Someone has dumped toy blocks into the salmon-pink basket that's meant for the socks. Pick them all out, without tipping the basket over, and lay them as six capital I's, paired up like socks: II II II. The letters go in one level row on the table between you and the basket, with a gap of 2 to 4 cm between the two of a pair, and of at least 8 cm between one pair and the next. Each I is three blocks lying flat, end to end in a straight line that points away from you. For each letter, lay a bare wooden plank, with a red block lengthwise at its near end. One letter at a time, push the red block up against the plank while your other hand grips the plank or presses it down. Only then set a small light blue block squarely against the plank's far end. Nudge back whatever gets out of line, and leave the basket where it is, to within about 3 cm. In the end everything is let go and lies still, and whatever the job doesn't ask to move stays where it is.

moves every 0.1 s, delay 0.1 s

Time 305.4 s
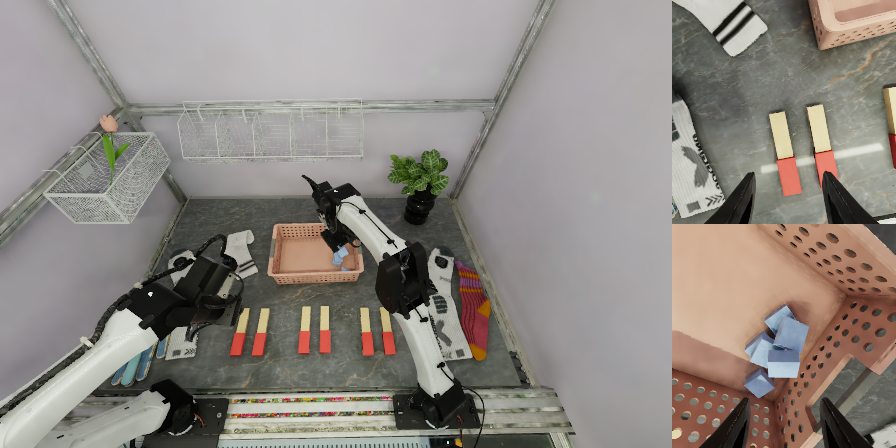C551 R501672371507599513585487552052 L432664312508592539598501480050

R501495500 L501504493
R501496500 L501504493
R501496500 L501504493
R501496500 L501503494
R500496500 L501502495
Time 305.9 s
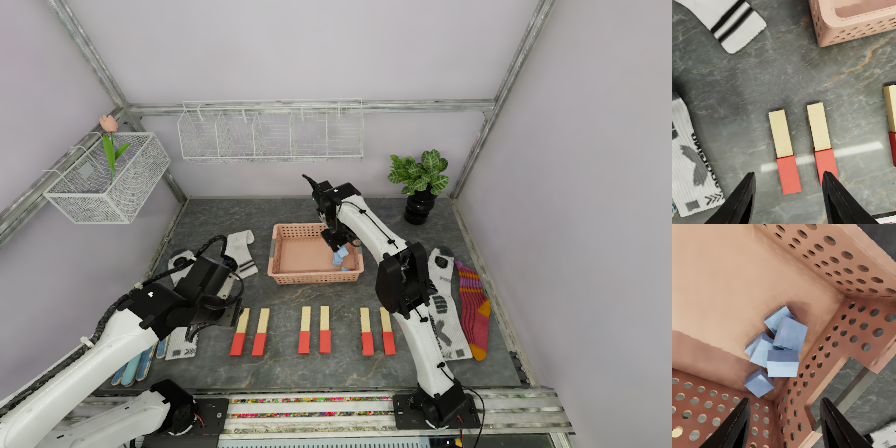C551 R501672371507599513585487552052 L432665311508592538598500479050

R500496500 L501500497
R500496500 L500500498
R500496500
R500496500
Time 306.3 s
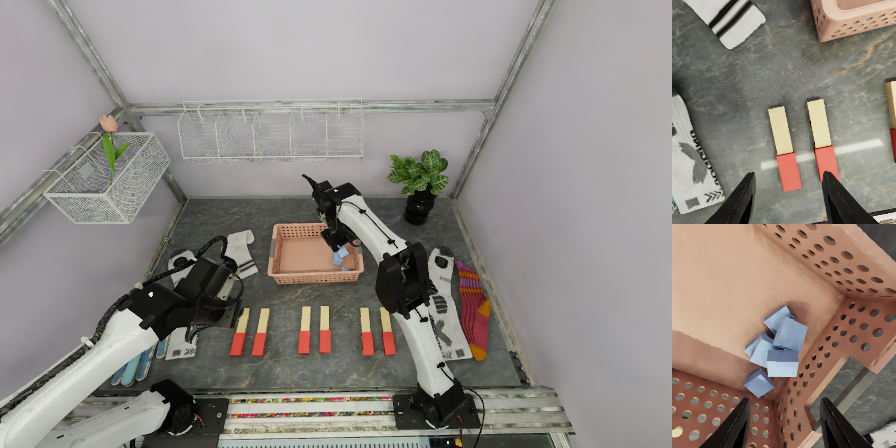C551 R501672371507599513585487552052 L432665310508593537598500479050

R500496500
R500506504501501501500
R499513507500502502500
R499515507
R499520506
R499525503
R499527502
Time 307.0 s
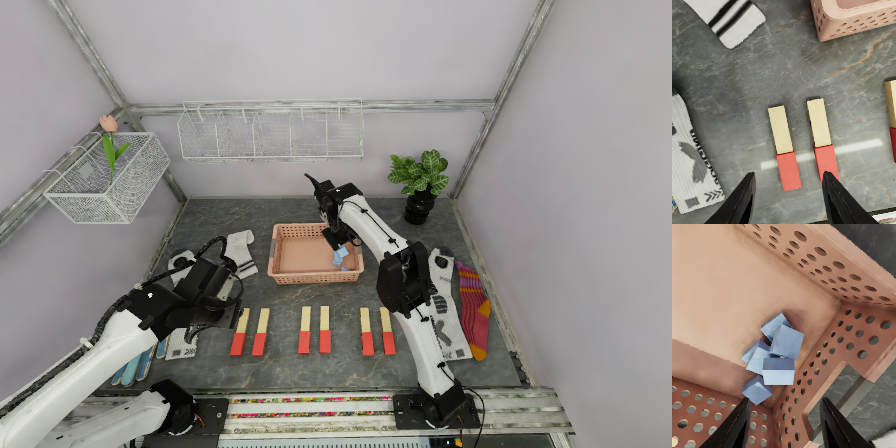C551 R501674373505599514585488551052 L432665310508593537598500479050

R498523502
R498517504
R498516503
R499517502
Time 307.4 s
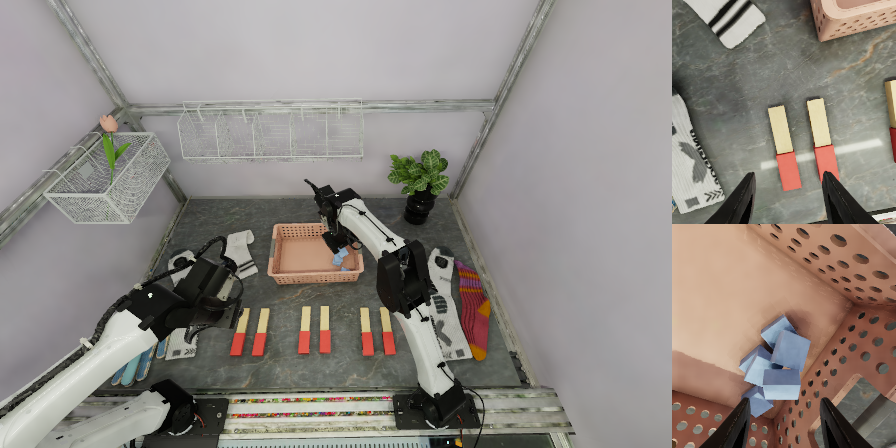C551 R501678373505599514585489551052 L432665310508593537598500479050

R500519501
R500519501
R500516501
R500513502
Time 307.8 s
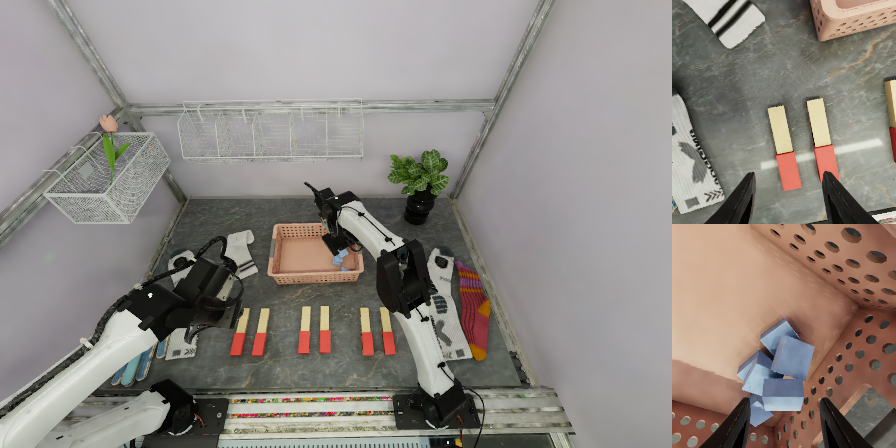C551 R501681373505599514585489551052 L432665310508593537598500479050

R500510501
R500510500
R500510500
R500510499
